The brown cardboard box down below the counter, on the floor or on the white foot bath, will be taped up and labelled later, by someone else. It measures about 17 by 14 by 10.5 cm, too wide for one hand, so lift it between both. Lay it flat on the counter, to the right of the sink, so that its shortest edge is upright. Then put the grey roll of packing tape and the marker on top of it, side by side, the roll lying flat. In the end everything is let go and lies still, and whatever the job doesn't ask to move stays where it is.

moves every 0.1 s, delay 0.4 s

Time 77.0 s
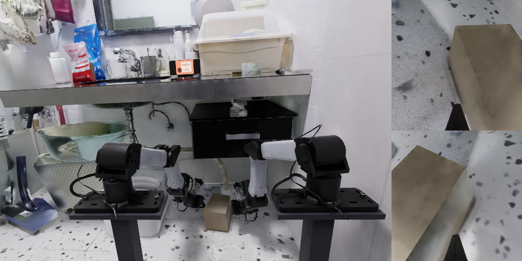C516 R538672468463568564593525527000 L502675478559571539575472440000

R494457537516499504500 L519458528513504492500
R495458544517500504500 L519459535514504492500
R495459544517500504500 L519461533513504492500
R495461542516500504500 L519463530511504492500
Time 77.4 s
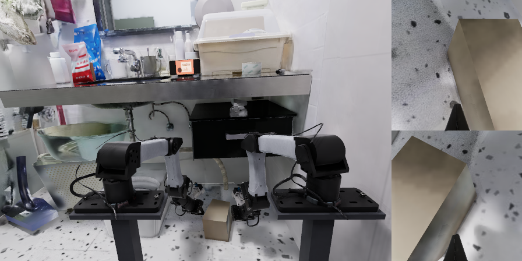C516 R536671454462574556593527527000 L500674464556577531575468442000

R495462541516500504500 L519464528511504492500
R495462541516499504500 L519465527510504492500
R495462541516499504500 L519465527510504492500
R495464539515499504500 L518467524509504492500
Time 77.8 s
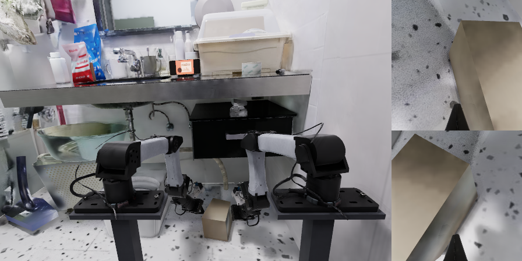C516 R536670455462573556592527527000 L500673466556576534576470442000

R496466537515499504500 L517473518507504493500
R496467535514499504500 L515478512505505493500
R496468534514499504500 L514481509504505494500
R496470533513499503500 L514483507503505494500
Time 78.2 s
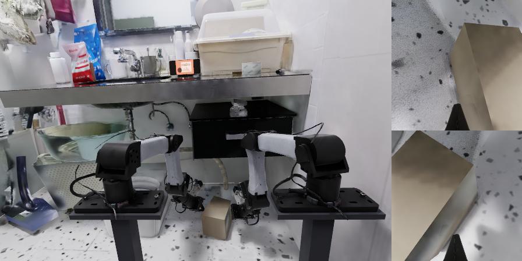C516 R536669456462572557592527527000 L501670470556574537576472441000

R496470532513499503500 L513485505502504494500
R497471531513499503500 L513487503502504494500
R497471531512499503500 L512488502501504494500
R496472530512499503500 L512488502501505495500
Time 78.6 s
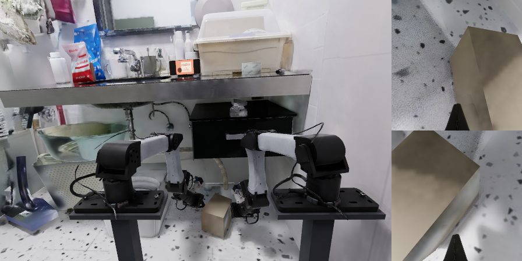C516 R536668457462572558592526528000 L502667472557572540575473440000

R497472530512499503500 L512489501501505495500
R497472530512499503500 L512489501501505495500
R497472530512499503500 L512489501501505495500
R497472530512499503500 L512489500500505495500
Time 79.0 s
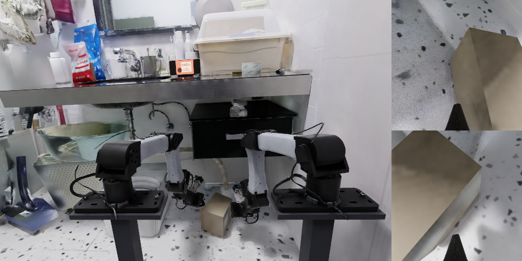C516 R536668458462571559592526528000 L502667473557571540575474440000

R497472530512499503500 L512489501500505495500
R497472530512499503500 L512489500500505495500
R497472530512499503500 L512490500500505495500
R497472530512499503500 L512490500500505495500
R497473530512499503500 L512490500500505495500
R497473530512499503500 L512490500500505495500
R497473529512499503500 L512490499500505495500
R500500500500500500500 L500500500500500500500
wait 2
R500498503
R501497504
R502497504
R501497504
R497496499502499502500 L503500489499500499500
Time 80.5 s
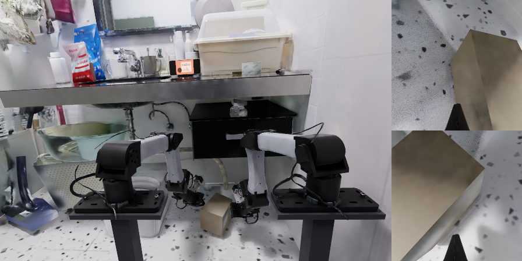C516 R535668457462572558592527528000 L502667473557571541575474440000

R493495495502498503500 L505500479499500497500
R492491487502496505500 L502498465498500495500
R492485484503494507500 L500495460498500494500
R491482492505494507500 L501491472500500494500
R491476498508493508500 L501487476501500492500
R491472501510492509500 L502483477502500490500
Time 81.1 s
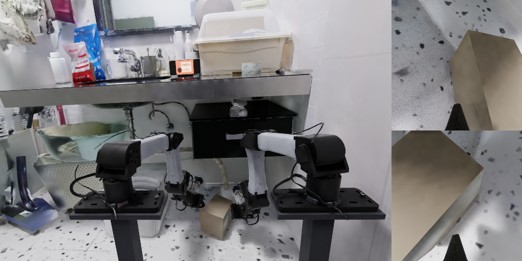C516 R536670453461574555592528528000 L502668467557572540576472441000

R492472504510493509500 L503483481502501490500
R492473499509492510500 L504484475501502489500
R491474495509491510500 L505484472501503488500
R490477494508491509500 L505484475502503488500
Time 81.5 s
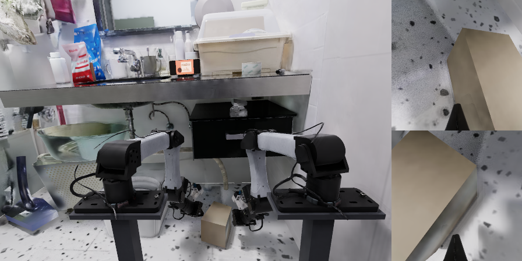C516 R535669444455574551589533530000 L499668454557572539577469444000

R489481489507491509500 L507483478502503487500
R489485484506491509500 L508482485504503487500
R488488479503490510500 L508483484504503487500
R487491476502490509500 L507485485504503488500
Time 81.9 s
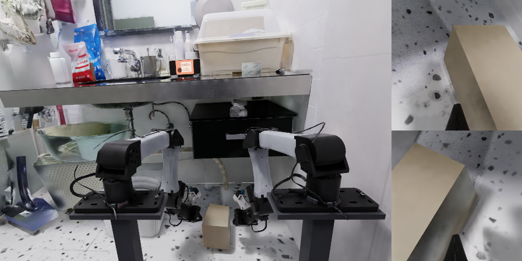C516 R534665441449569551586537535000 L497668443559572537577464447000

R487493478501490509500 L507487487504504489500
R487496476500490508500 L507490487504504489500
R487498474498490509500 L507491487503505490500
R487499472498490509500 L507491486503505490500
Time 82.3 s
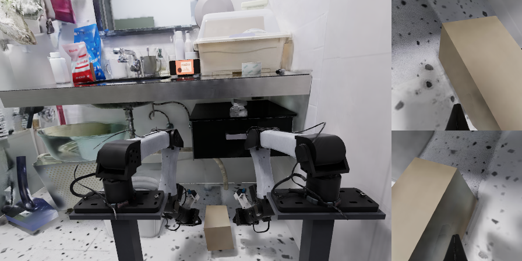C516 R534662439446565554584538539000 L497665438561569538576460449000

R487501469497490509500 L507491487503505490500
R487503467496490508500 L507490489504505490500
R487506464494490508500 L507489491504504490500
R488510463492491507500 L508487497506504490500
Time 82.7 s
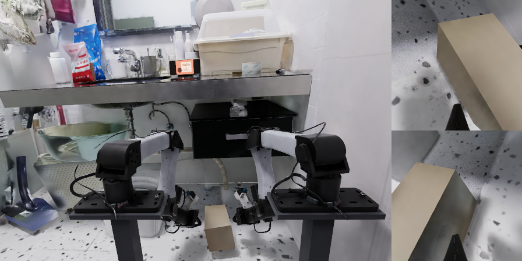C516 R534659438443562555582538542000 L497665435563568538576458450000

R490513462490492506500 L508485505508504491500
R492517461489493504500 L508484512510503492500
R494520459487494504500 L507482517511502492500
R494521459486494503500 L507482517511502492500
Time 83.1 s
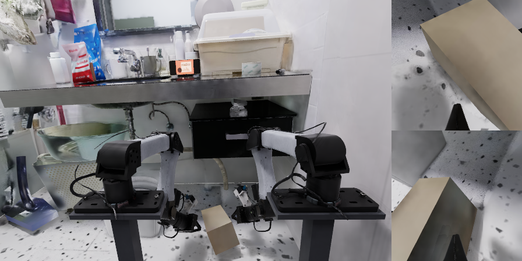C516 R532656439439556556579538548000 L497666428565569533574454451000

R495522458485495503500 L507482517511502493500
R495523458485495503500 L507482517511502493500
R495523459485495503500 L507482517511502493500
R495523459485495503500 L507482518511502492500
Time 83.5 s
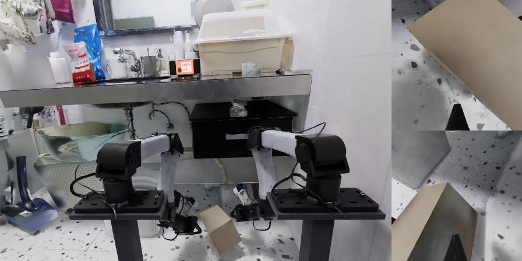C516 R532654440438553557578537550000 L497667427565569532573453451000

R496524459485495503500 L507482519512502492500
R496524459485495503500 L507482519512502492500
R496524458485495503500 L507482519512502492500
R496524458484495502500 L507482519512502492500
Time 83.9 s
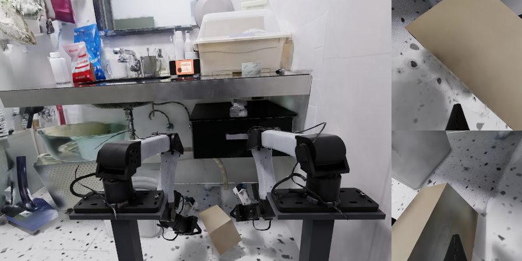C516 R531654440437553557578538551000 L497667426565569531573452451000

R500500500500500500500 L500500500500500500500
hold
R500502497
R503510491495501499500 L499496507503499499500
R507519484491503498500 L494496513504497499500
R511524482489504497500 L494496513504497499500
R512525483489505496500 L494496513504497499500
R512525483489505496500 L496497511504497500500
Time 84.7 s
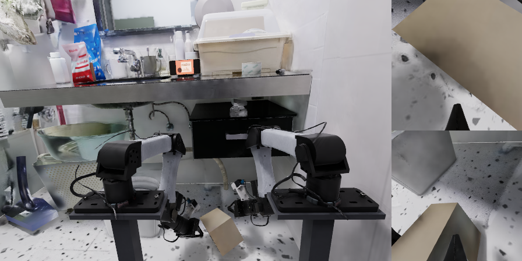C516 R529648444433545559574535557000 L499668423566570527572451451000

R512524484490505496500 L497498509503498500500
R511522485491505497500 L498499507502498501500
R508519485492504497500 L497500505
R505515487493502498500 L497501503
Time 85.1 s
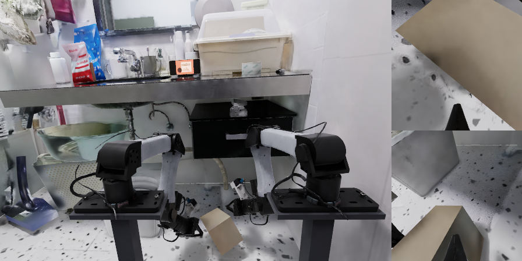C516 R528649444433546558574536557000 L498667424567569528572451451000

R501507492496500500500 L498501503
L498502500
R501496506 L495506494497499503500
R502494508504501500500 L494508491495499503500
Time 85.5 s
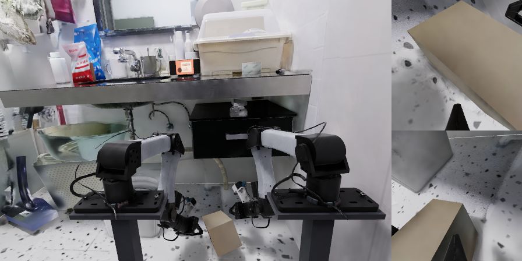C516 R531654440437553557577537551000 L499666426568567530571451450000

R502494508504501500500 L495508492495499503500
R502495507504501500500 L495507493496499503500
R501495507503501500500 L496506494497499503500
R500496505 L497504496498499502500
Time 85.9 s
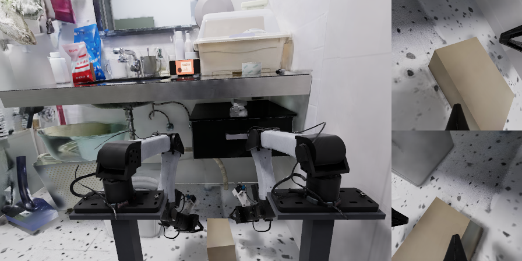C516 R530655438436554554577539551000 L499665428568565533570452447000

R500497503 L498503498
R501498502 L498502499
R501499502
hold
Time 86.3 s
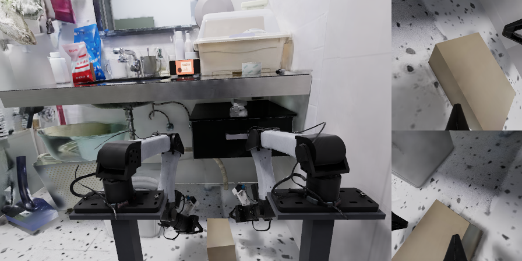C516 R530654439436553556577539551000 L498666427567567531572452450000

hold
hold
R505501496501498498500 L499500501501502502500
R509503492502496497500 L497499501502503503500
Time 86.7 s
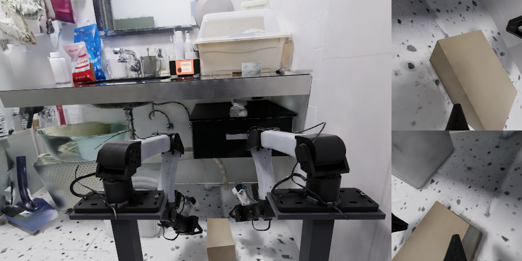C516 R530654440436552556577538552000 L498667427566568531572452450000

R513506484504493494500 L495499504505506506500
R518508477505490493500 L493497507507509508500
R517513470506486491500 L493498511509511511500
R515517465506484490500 L492500512509512512500
R510523461506482490500 L493504512509513513500
R506525459505480489500 L493508511509514514500
R502528460505480489500 L494511513509514515500
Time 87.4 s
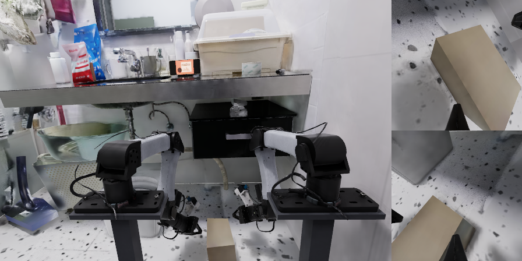C516 R536654437437553557577530557000 L497667427564571529571459443000

R499529463505479489500 L495512515510514515500
R494527465505480490500 L500511518509515513500
R489525465505481490500 L504510518508516512500
R483516463504483491500 L510507518506517509500
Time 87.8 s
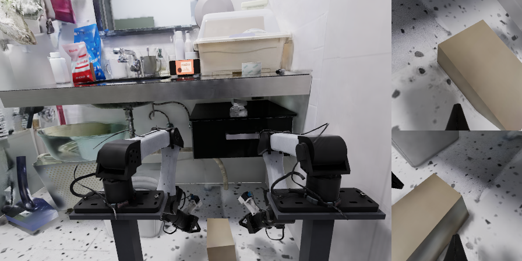C516 R540660428436557552570516569000 L495668430558576528568473432000

R478511461504483491500 L516505515504518507500
R475506463504483490500 L519502513502520506500
R476504466506484490500 L523500514502522504500
R473504466506484490500 L529497511502524503500
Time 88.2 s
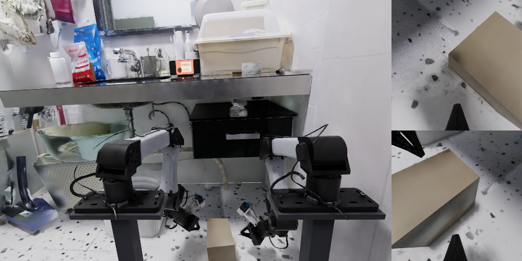C516 R539667422435560546560503580000 L495672438553580528561487422000

R472503468506483490500 L533496507502525502500
R471503473507484489500 L536496500501525501500
R472502479507485489500 L536497496500525500500
R471501486508486489500 L536498491499525500500
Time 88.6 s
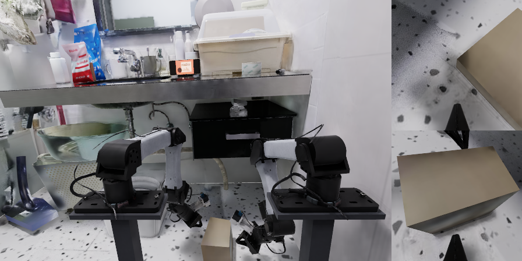C516 R531667413435565539546493588000 L498673445551583523548495412000

R472500492509486489500 L536500486498525501500
R482499499507491492500 L525503481496519500500
R482497507507492493500 L522506475496518500500
R481496510506493493500 L518508471495516501500
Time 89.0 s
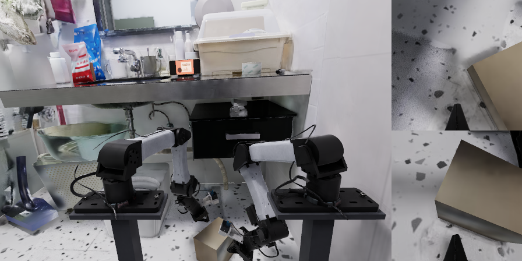C516 R520668403436570531528484595000 L508672450552584517528502404000

R479496511506492493500 L518509471494516501500
R483496511506494495500 L515510471494513500500
R485497512505496496500 L513511471493511500500
R488498510503498497500 L509513471493508500500
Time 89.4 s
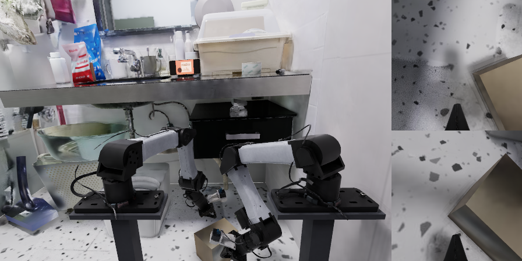C516 R515669401439574528517477596000 L515670452552585512513506401000

R487498510502498497500 L509514471493507500500
R486497511503498498500 L510514471493507500500
R485496511503498498500 L510515471493507500500
R486496510503498498500 L508516471492506500500
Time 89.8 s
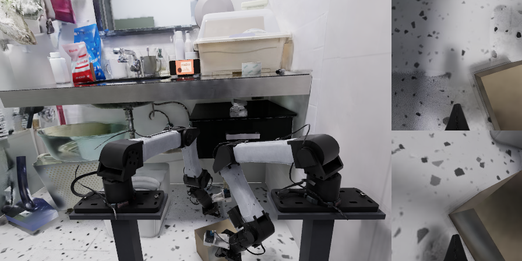C516 R511669401440575528510473596000 L519669451552585508504507400000

R486496510502498499500 L506517470492505500500
R489496509 L503517470492505500500
R492496509 L501517470492504500500
R493496509 L500517470492504500500
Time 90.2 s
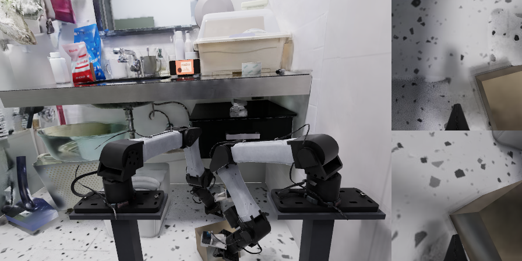C516 R508669402441576528507471595000 L523668451552585507501508400000

R493496508 L500517470492504500500
R493496508 L500517471492504500500
R494496508 L500517470492504500500
R494496507 L500517471492504500500
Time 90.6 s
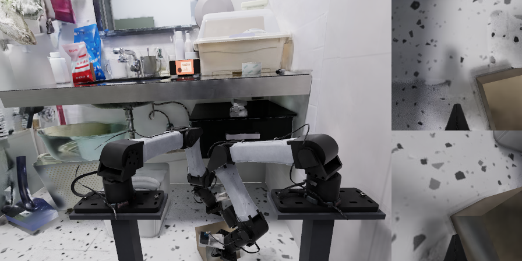C516 R507669402441576528507470595000 L524668451552585507500508400000

R496497506 L499515472492503501500
R497497504 L497515473492503502500
R498498503 L495514473492502503500
R499499502 L494513475492502503500
R499499502 L492512477492501503500
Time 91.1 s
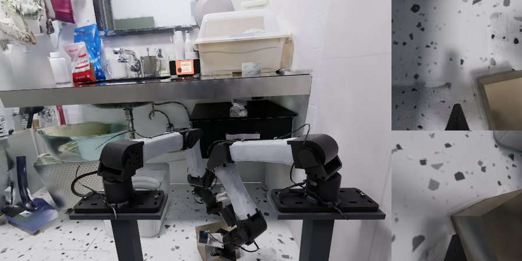C516 R506669403442577527506471595000 L525669451554584507499509400000

L492512478493501503500
L491510481494501503500
L494502494497500502500
R501499503 L496498504
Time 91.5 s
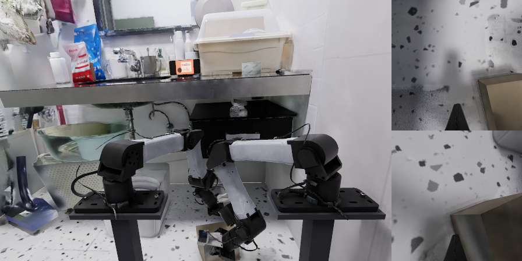C516 R505668403442576527506471595000 L526670449555584505498508400000

R502499503 L497497506
R502499503 L498497507
R501499503 L498497507
R501499503 L498497507
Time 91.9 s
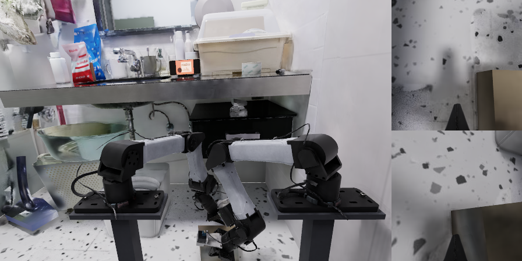C516 R504668402441576526504471596000 L525673443553585499496501400000

R501499503 L498497508
R501499503 L499497507
R501499503 L500497506
R501499503 L501497506
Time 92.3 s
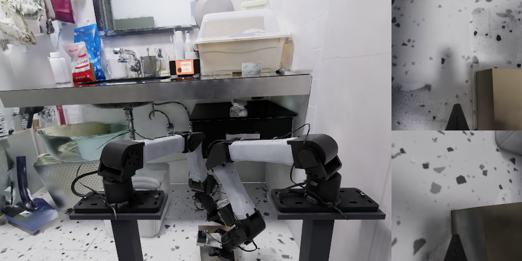C516 R504668402441576526504471596000 L525673442553585498495501400000

R501499503 L501497506
R503494500502500499500 L498492507505499499500
R505488498503499499500 L495486508509499499500
R515478497506496499500 L484476507515500498500
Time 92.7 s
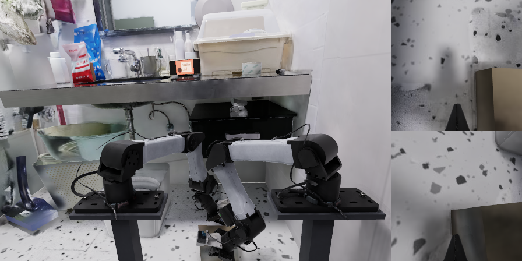C516 R504668402441576526504471596000 L525673442552585498495500400000

R523471498508494499500 L477467510521500497500
R531472504510493500500 L473467509524501495500
R531475511511492501500 L474468510525501494500
R520483505508490502500 L485474517524502494500
R520491490502486501500 L489472524526501493500
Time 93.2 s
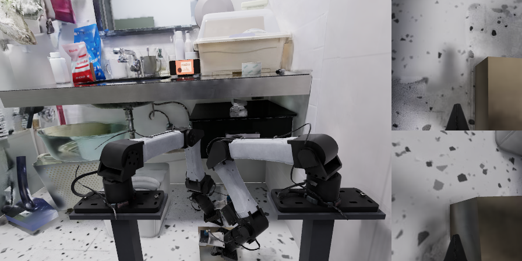C516 R510664399442578526502470595000 L518670438551586502496505400000

R522498482498484501500 L489470527528501492500
R518501478495484501500 L492470529526500493500
R520504481494485501500 L489473527526500493500
R517506480493484502500 L491473532529501492500
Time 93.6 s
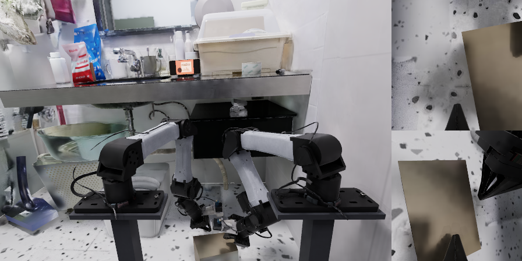C516 R521656411445573541504454589000 L505668428551586507495511401000

R511508475492484503500 L494474536529500491500
R512511479491486504500 L492478527528500492500
R507511480491485504500 L492483520526501492500
R505511481491486505500 L492485516525501492500
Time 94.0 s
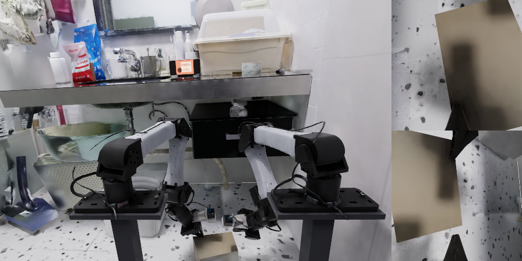C516 R532654416445572543498448585000 L497666420551585512494517402000

R498509476490488506500 L498484521522501493500
R493509474489489507500 L501483527522501493500
R489510471488489508500 L504482530522501493500
R491509475489491508500 L502484527521500493500
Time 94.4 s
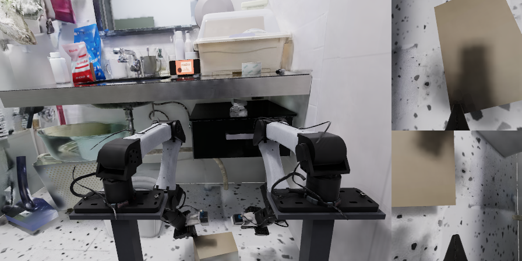C516 R541655421446572543492445583000 L490665415552583520495526404000

R491507476489492508500 L501485522518500494500
R489506475489492508500 L502485522517500494500
R487506474489492508500 L503484526518500494500
R487505476489493509500 L502484527518500495500
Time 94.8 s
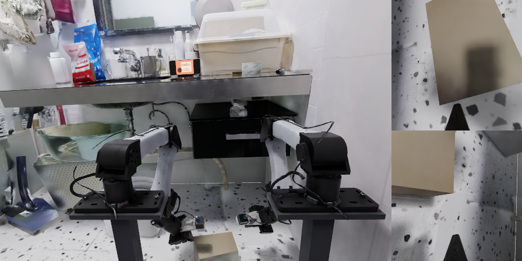C516 R545657424445573541488444582000 L488666413553581524494532406000

R488505476489494509500 L502485525517500495500
R487505476489494509500 L502485525517500495500
R485504474489494509500 L504485527516500495500
R483503473489494509500 L505484528515500495500
